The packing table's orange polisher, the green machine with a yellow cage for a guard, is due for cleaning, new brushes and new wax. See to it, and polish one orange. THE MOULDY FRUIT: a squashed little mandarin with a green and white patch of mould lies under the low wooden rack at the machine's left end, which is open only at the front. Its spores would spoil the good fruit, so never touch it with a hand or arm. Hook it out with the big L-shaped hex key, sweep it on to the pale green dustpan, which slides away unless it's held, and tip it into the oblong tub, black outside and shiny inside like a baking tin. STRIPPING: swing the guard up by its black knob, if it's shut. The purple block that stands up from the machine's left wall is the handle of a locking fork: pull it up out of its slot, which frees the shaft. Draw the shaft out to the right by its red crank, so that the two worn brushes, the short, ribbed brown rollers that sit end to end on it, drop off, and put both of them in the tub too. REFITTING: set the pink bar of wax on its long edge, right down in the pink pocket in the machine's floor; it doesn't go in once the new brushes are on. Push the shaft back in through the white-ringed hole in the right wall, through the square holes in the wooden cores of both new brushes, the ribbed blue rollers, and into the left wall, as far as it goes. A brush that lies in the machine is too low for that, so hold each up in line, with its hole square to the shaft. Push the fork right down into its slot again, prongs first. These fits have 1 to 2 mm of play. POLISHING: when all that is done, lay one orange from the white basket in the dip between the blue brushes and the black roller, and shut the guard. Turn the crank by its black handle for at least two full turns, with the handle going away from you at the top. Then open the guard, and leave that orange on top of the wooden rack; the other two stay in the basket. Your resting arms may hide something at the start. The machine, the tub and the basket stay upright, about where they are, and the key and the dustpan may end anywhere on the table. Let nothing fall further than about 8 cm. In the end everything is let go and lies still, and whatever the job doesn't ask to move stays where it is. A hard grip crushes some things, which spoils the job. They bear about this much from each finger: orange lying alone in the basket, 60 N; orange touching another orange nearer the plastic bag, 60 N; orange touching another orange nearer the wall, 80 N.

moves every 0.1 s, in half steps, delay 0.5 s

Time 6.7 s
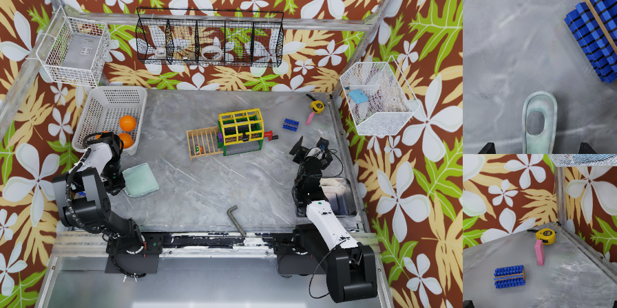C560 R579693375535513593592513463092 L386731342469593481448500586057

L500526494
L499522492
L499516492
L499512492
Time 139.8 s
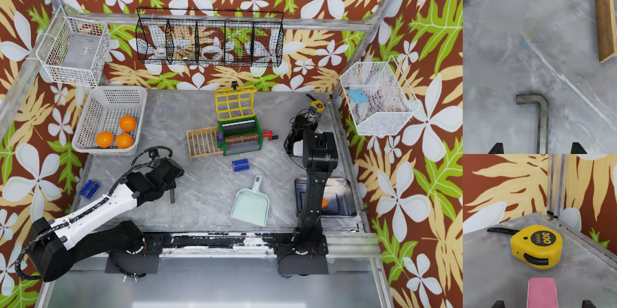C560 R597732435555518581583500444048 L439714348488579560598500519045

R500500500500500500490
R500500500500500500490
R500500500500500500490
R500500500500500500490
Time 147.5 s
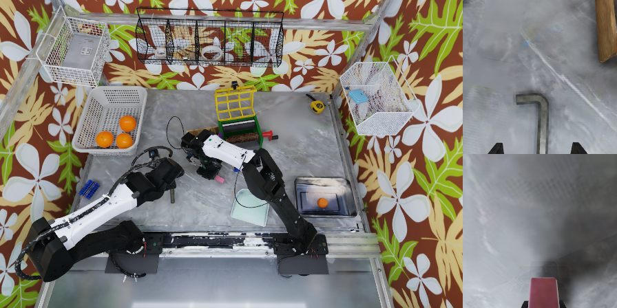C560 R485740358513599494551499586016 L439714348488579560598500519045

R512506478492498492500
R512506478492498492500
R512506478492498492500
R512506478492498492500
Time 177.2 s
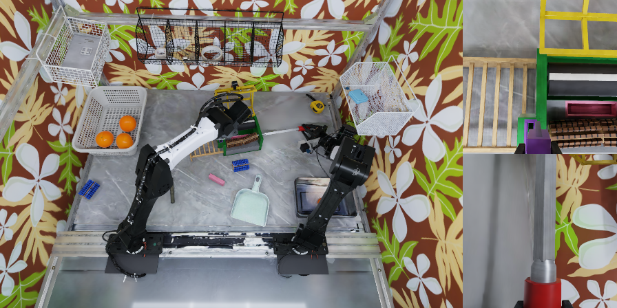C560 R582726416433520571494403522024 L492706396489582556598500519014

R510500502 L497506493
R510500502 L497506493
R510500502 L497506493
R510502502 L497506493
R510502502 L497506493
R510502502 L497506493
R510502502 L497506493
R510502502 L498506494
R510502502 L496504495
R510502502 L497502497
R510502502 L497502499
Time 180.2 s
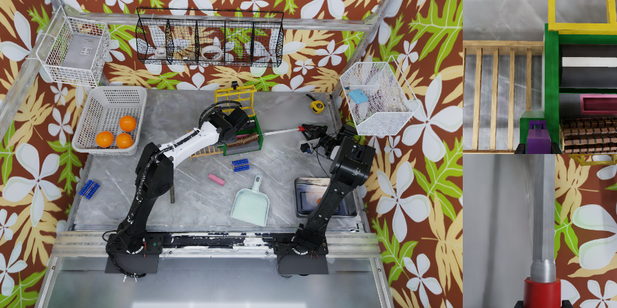C560 R582727415432520571495403523024 L491718395489585551598502518014

R509500505 L496518502
R510500504 L496518502
R510500504 L496518502
R509500505 L496518502
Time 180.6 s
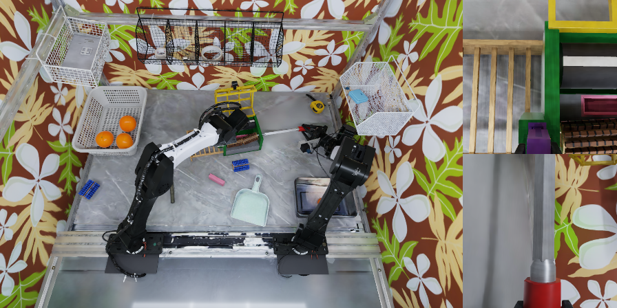C560 R582727415432520571495403523024 L491718395489585552598501518014

R510500504 L496518502
R510500504 L496518502
R509500505 L498518501
R509500505 L496518502
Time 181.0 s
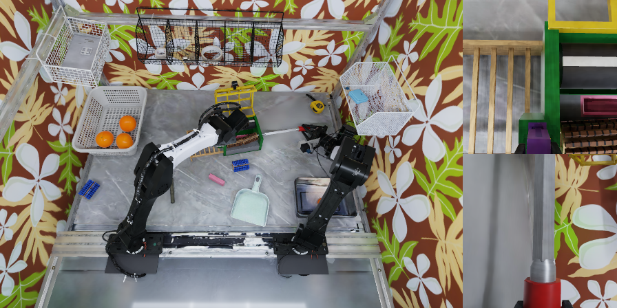C560 R582727415432520571495403523024 L491718395490584553598501518014

R513500505 L496518502
R516500506 L496518502
R516500506 L496518502
R516500506 L496518502
R516500506 L496518502
R516498506503504497500 L496518502
R516498506503504497500 L498518501
R516498506503506497500 L496518502
R503498507 L496518502
R480502508502496495500 L496518502
R470506506505494491500 L496518502
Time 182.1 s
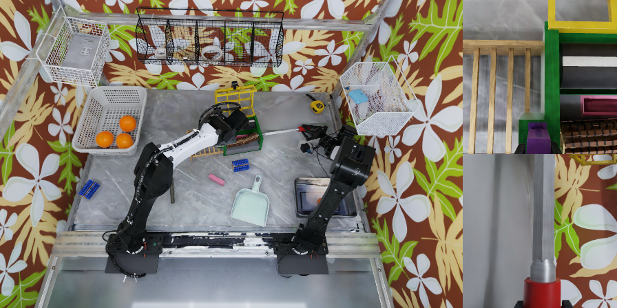C560 R582727415432520571496403524024 L491718395490584553598501518014

R467508505505492491500 L496518502
R466512501505492491500 L496518502
R466512501505492491500 L496518502
R466512501505492491500 L498518501
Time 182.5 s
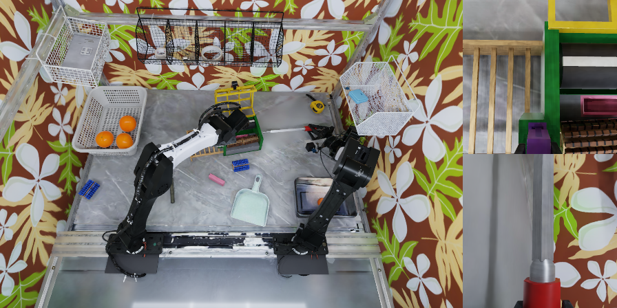C560 R589726415436519575500403525025 L491718395490584553598501518014

R466512501504492490500 L496518502
R466512501506492489500 L496518502
R466512501506492489500 L496518502
R466512501506492489500 L496518502
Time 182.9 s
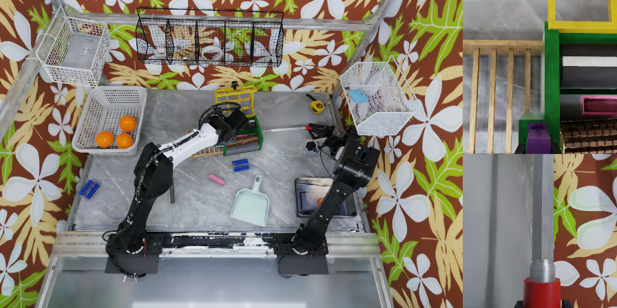C560 R589725416436519575500403525025 L491718395490584553598501518014

R466512501506492489500 L496518502
R466512501506492489500 L496518502
R470512501504494490500 L496518502
R480512500503496492500 L496518502
R486510497502498495500 L496518502
R486510497 L496518502
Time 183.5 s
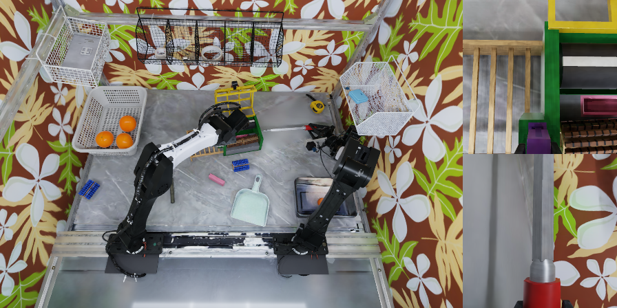C560 R589725416436519574500403525024 L491718395490584553598501518014

R486510497 L496518502
R486510497 L496518502
R493508499 L498512501
R500504500499498498500 L498508501
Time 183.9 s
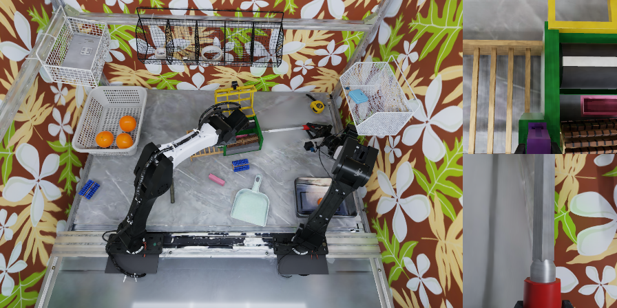C560 R587725416435520574497403524024 L491718395490584553598501518014

R504502500 L498506501
R509502501 L498502501
R509506501502496499500 L500502500500500500532
R509510501501494497500 L501502502502500499532
R509508501 L500484500502500499519
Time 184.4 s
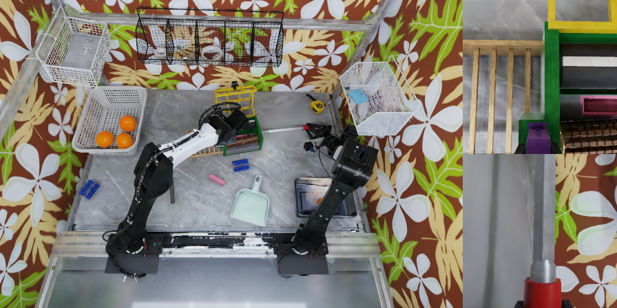C560 R587726416436520574497403523024 L491718395490584553598501518014

R508506499 L502470499
R507502497 L506446498502506499500
R507502497 L509428496502510499500
R508500499 L518446497503526501500
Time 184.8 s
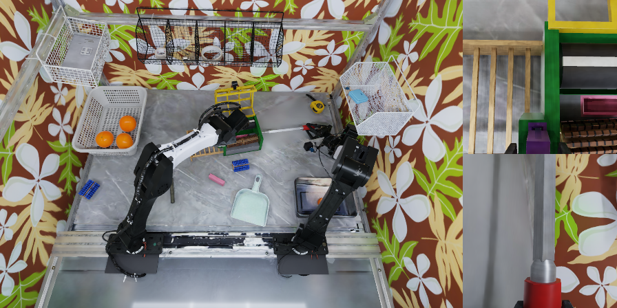C560 R587726417435521573495403523024 L491718395490584553598501518044

R508500499 L526468494503540503500
R508500499 L533484495503550503500
R508500499 L539478499506556500500
R508498499 L546466507511560495500
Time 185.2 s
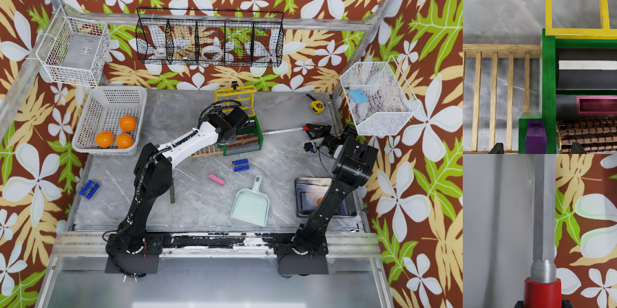C560 R587727417435522573494403523024 L492713396491584554599500517045

R508500499 L548460511512562493500
R504500498 L556460514515562489500
R506500498 L565462516516564487500
R506500498 L575462519519566483505
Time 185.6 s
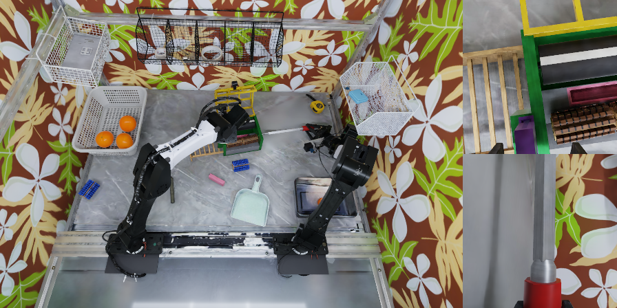C560 R587727417435522573494403523024 L495714394498585552600504497045

R506500500 L587464522519570479505
R506500500 L596464527520572474500
R506500500 L604466531523574471500
R506500500 L615470532523576467500
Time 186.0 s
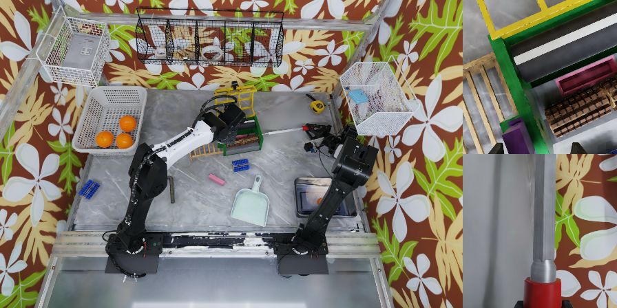C560 R586727417434521572494403523024 L495714394506587549595509472045

R506500500 L623472536522578465500
R506500500 L631478539523578462500
R506500500 L639482538523580462500
R504502500 L605494517516574476500
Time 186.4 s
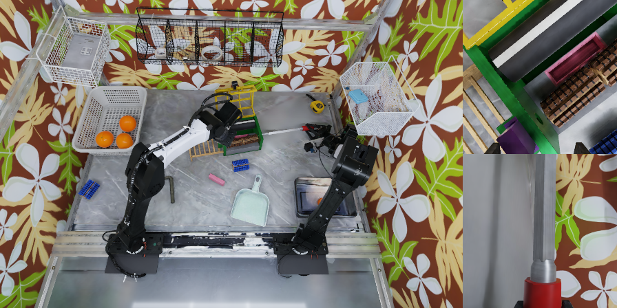C560 R586727416434521572494403523024 L496714393515589543585512448049

L575488503514566486500
L557480502512552488500
L541484500510544492500
L532494500506540493500
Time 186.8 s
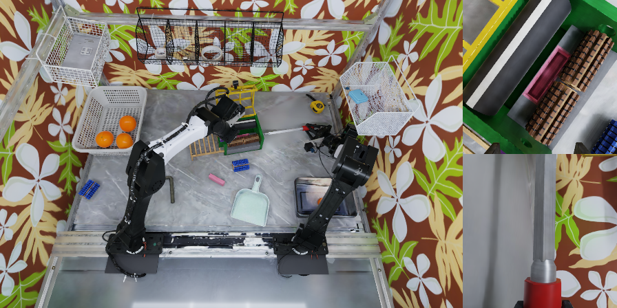C560 R587727416434521572494403523024 L507714398537584539565506424049

L529500497505536496500
L526506496503534497500
L526504494503534497500
L524500494502528495500
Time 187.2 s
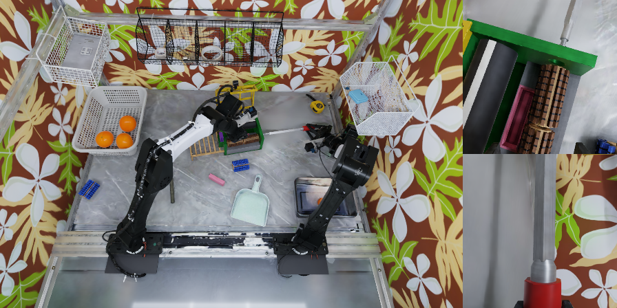C560 R587727416434521572494403523024 L516713399550581531543508410049

L519498494500522496500
L514498492500516496500
L512496493500512494500
L510496494498508494500
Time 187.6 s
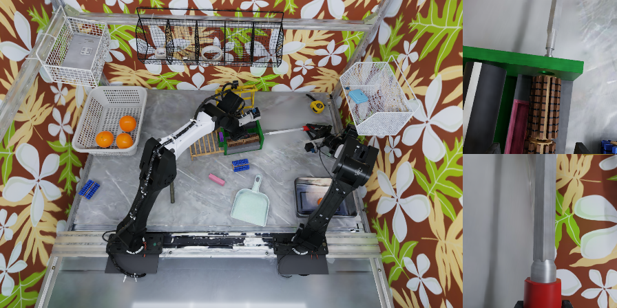C560 R587727416434521572494403523024 L518714399554580524529510405049

L511496495498506494500
L511496495498504494500
L512496497500504494500
L512496497500504494500
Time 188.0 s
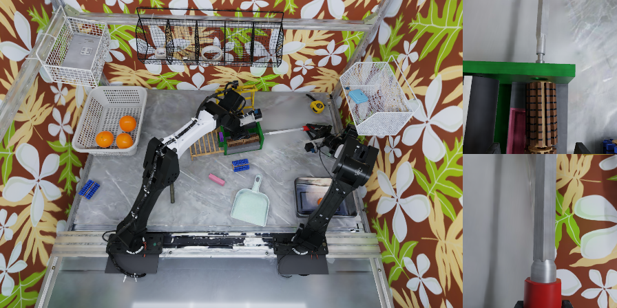C560 R587727416434521572494403523024 L519715399556580521522510403049

L512496497500504494500
L512496497500504494500
L512496497500504494500
L512496497500504494500
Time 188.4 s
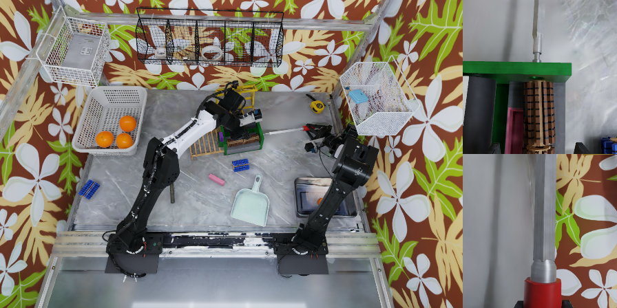C560 R587727416434521572494403523024 L519715399556581520521510403049

L511498500500504494500
L509498501
L505500502
L503500503
L503502503
L503502503
L502502504
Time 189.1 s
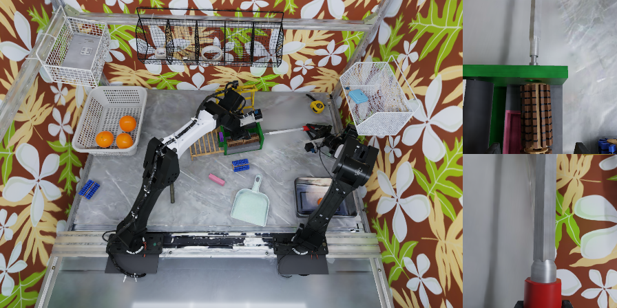C560 R587727416434521572494403523024 L520714398558580519520509402049

L502502504
L503502503
L502502504
L502502504
L503502503
L502502504
L502502504
R495500498 L502502504
R488498498 L502502504
R490500498 L502502504
R487502495 L503502503
R482504492
R482504492
R487500495
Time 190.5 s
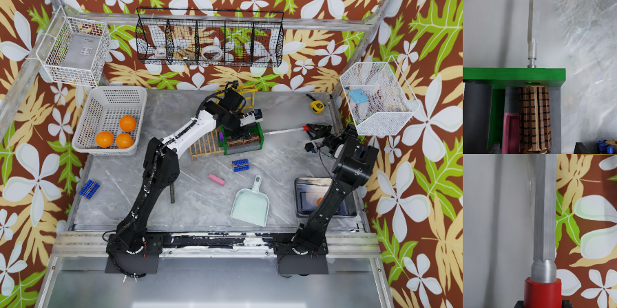C560 R587727417434521572494403522024 L520714398558579518520508402049

R493498499
R497498497
R497498497
R495498498
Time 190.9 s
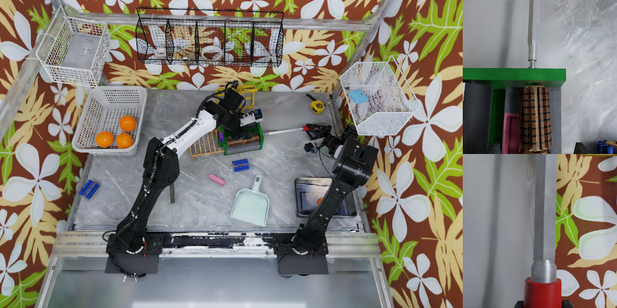C560 R586727416433520572494403522024 L520714398558579518519508402049

R495498498
R495498498
R497498497
R497498497
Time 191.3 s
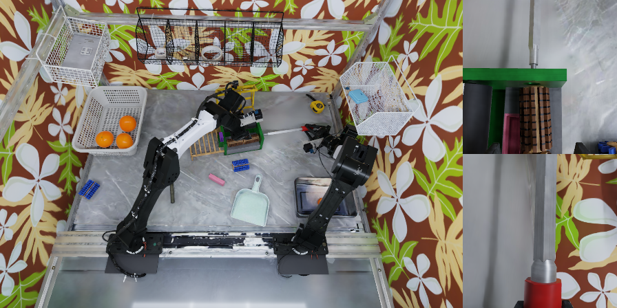C560 R586728416433520572494403522024 L521714399558579519519509402049

R497498497
R497498497
R497498497
R497496497
R497496499
R497494499
R498492501
R498492501
R498492501
R499492503
R501492502
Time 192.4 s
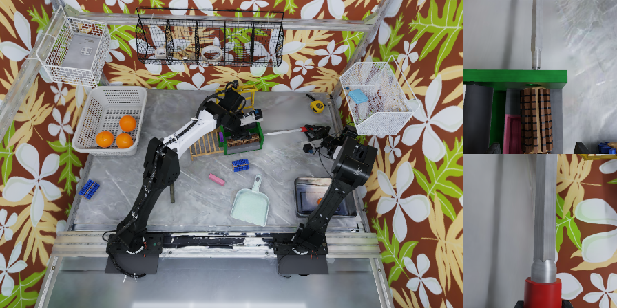C560 R585728416433520571495403523024 L521714399558579519519509402049

R501492502
R500492500
R500490500
R500490500
R501490502
R501490502
R501490502 L503510503
R501490502 L507522506500498500500
R501490502 L512540512497496499500
R501490502 L514554514497494499500
R501490502 L513550510496494500500
R500490500 L509548505496494500500
R500492500 L506544500
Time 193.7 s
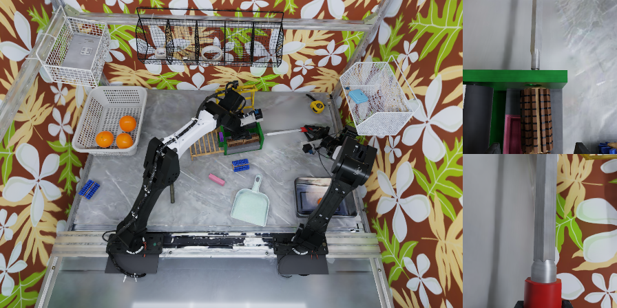C560 R585729416433521572495403524024 L521715399559579519519509402049

L504544498
L503544497
L503542497
L502540495
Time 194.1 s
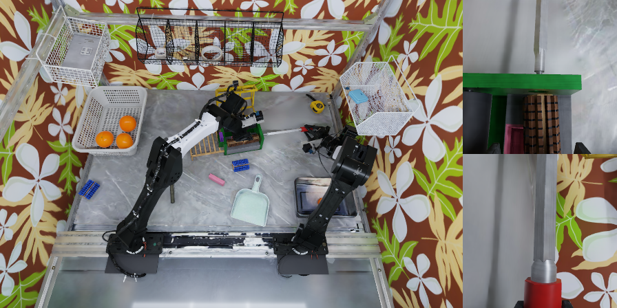C560 R585728416434521572495403523024 L523721401559578519521509403049

L501540493
L501536493
L501536493
L501536493
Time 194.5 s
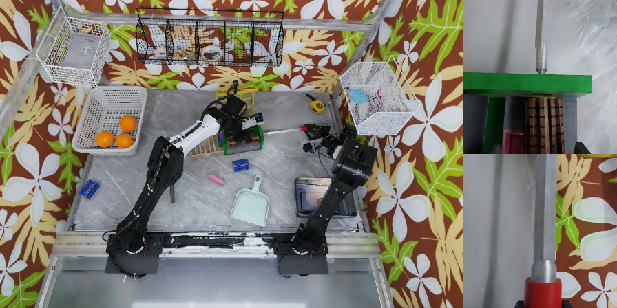C560 R585727416434521572494403523024 L523725402559578520521509403049

L499532492
L498528490495498504500
L498526490495498504500
L498524490
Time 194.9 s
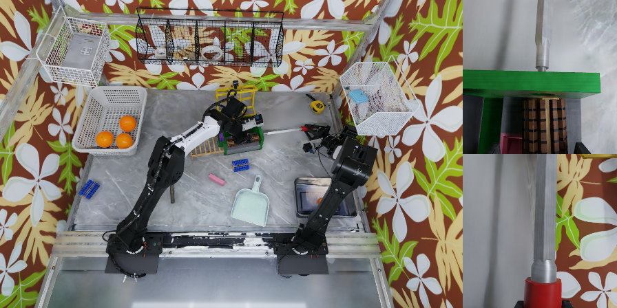C560 R585727416434521572494403523024 L524727402560578520521509403049

L498524490495498504500
L498524490495498504500
L498524490495498504500
L496524491495498504500
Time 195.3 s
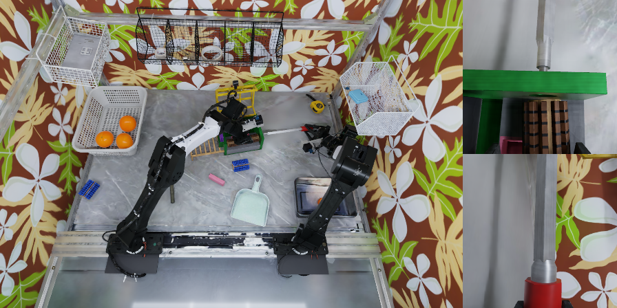C560 R585727416434521572494403523024 L524728403560578520522509403049

L496524491495498504500
L496522491497496503500
L497518493
L496514495
L497506497
L497504499
L497504497
L495504498
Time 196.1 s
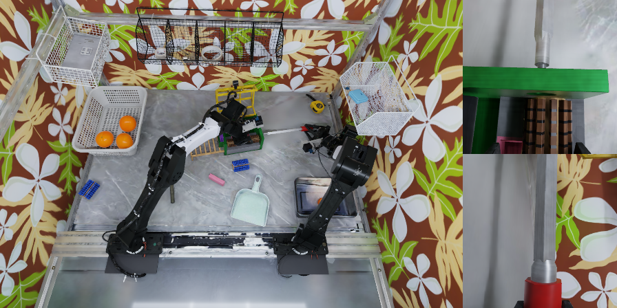C560 R585727416434521572494403523024 L524731402559578519522508403049

L495504498
L497504497
L497504497
L497502497
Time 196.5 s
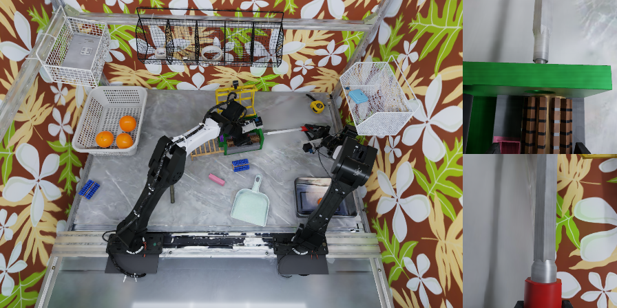C560 R585727416434521572494403523024 L524731402560578520522508403049

hold
hold
hold
hold
hold
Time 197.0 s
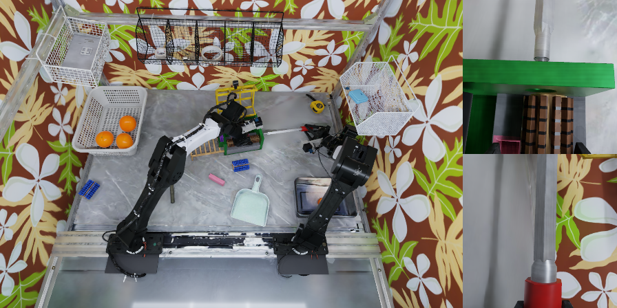C560 R585727416434521572495403523024 L523731402559578520522508403049

L499494498
L501494497500500500495
L501494497500502500495
L501494497500502500490
L501494497500502500490
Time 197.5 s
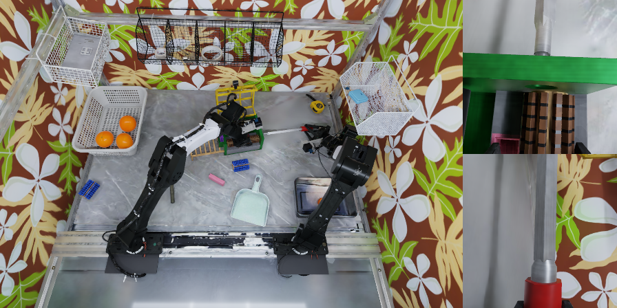C560 R585727416434521572495403523024 L523732402558579520523507403049

L501494497500502500490
L501494497500502500490
L501494497500502500490
L501494497498500501495
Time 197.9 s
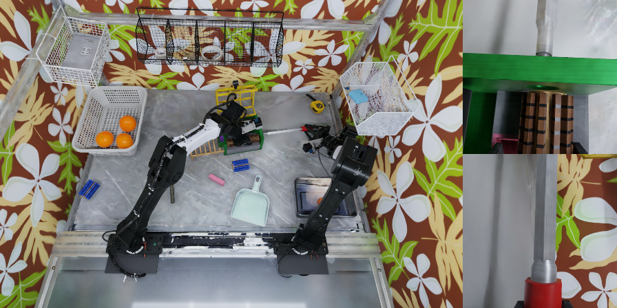C560 R585727416434521572495403523024 L523732402558579520523508403042

L499494498498500501495
L499494498500500500495
L502494499500500500505
L503494501
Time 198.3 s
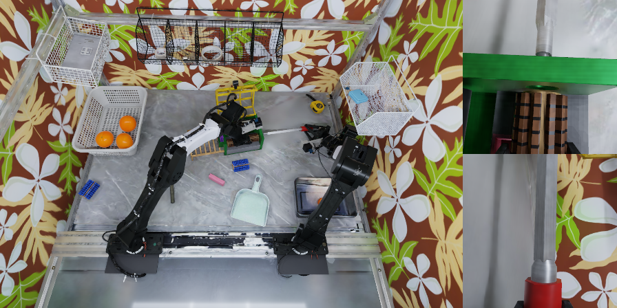C560 R585727416434521572495403523024 L523732402558579520523508403036

L503494501
L503494501
L503494501
L503494503
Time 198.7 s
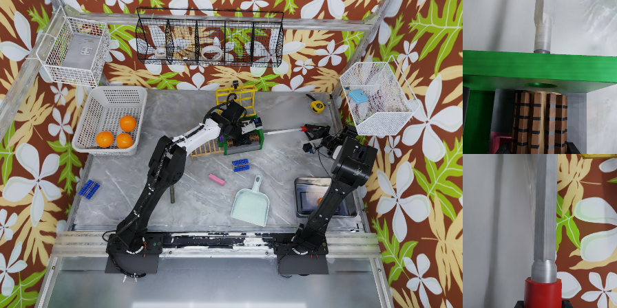C560 R585727416434521572495403523024 L523732402558579520523507403036

L503494503
L503494503
L503494503
L503494503
L505494502
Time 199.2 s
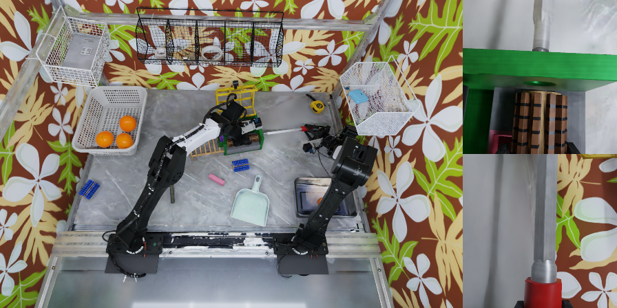C560 R585727416434521572495403523024 L523732401557580519523506403036

L503494503
L503494503
L503494503
L503494503
L503494503
L505494502
L505478502
L504464500
L504424494
L503394486
L521386463500496500500
L543388441500494500500
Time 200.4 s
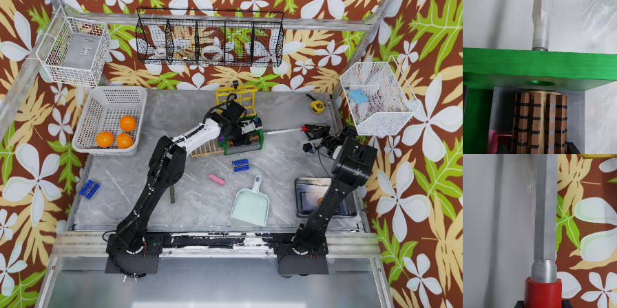C560 R585727416434521572495403523024 L523732401557580519523506403036

L562426425499492498500
L576444417500494494500
L567468422498492496500
L535480459499488498500
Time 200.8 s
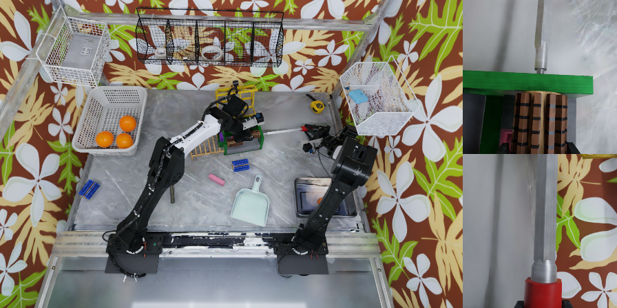C560 R585727416434521572495403523024 L524720401557579520524508403036

L530494473501484497500
L531504476501484497500
L542512465503484497500
L555518455504486494500
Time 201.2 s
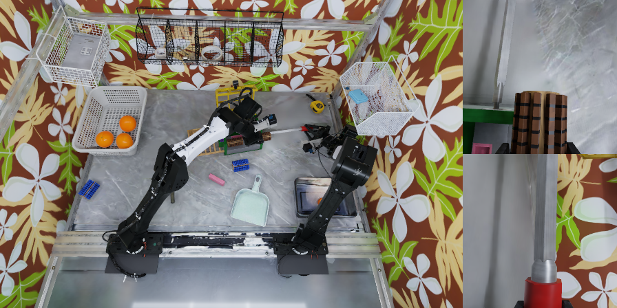C560 R585727416434521572495403523024 L537713387557580519523507403036

L558530452504488494500
L553534461503486492500
L534518488505486491500
L532528493503486492500
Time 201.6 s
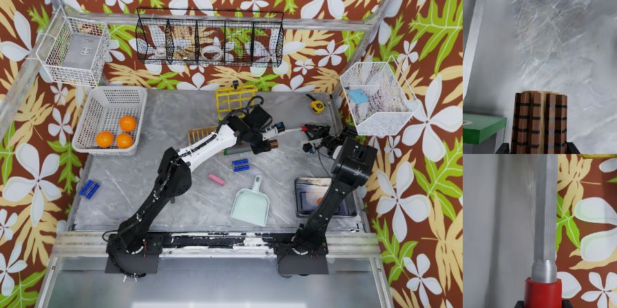C560 R585727416434521572495403523024 L541716381554581521528506404036

L535538490504486494500
L531546487503488497500
L527564487502490499500
L516576491498492501500
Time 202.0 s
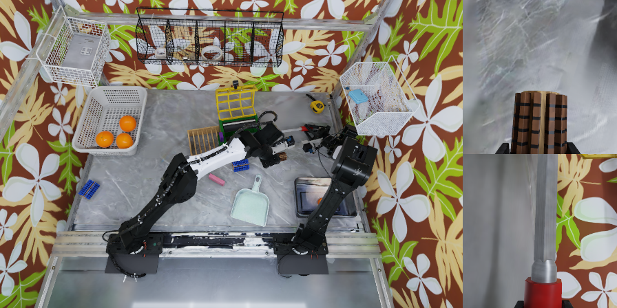C560 R585727416434521572495403523024 L550723370554581522530506405036

L508574503499492503500
L502566510501492502500
L501556513502494499500
L499550509
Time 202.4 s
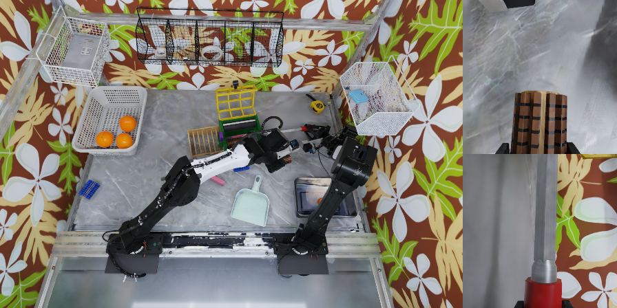C560 R585727416434521572495403523024 L555724367556579525533506406036

L501546508
L502540510
L501536508
L499544507
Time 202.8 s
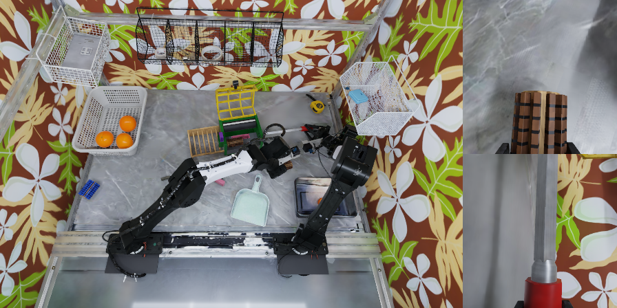C560 R585727416434521572495403523024 L556732367555580525535506406036

L496548506
L496548506
L493544505
L495538504
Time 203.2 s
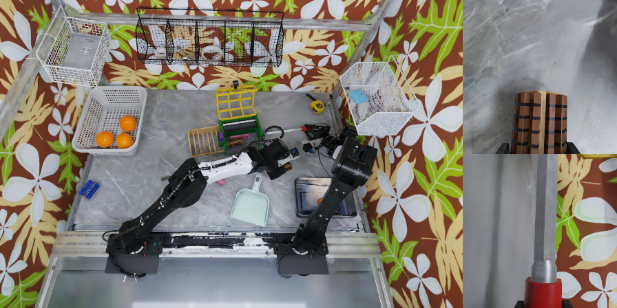C560 R585727416434521572495403523024 L556734367556579526535506407036

L495534504
L496532506
L496532506
L493532505
